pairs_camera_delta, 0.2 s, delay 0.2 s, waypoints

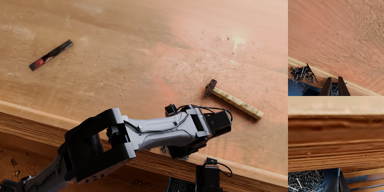R 174 301 889, 11 17 98, 96 23 -14, 3. L 114 157 879, 0 36 93, 93 -34 13, 12. Camera 872, 8 -41 -91

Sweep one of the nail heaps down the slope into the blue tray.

R: position x=-9 y=-3 z=+5 rotation rx=+1.9 ry=-2.9 rz=-0.9 grip=-2 | L: position x=-3 y=+0 z=+3 rotation rx=-0.2 ry=-0.1 rz=+0.2 grip=-1
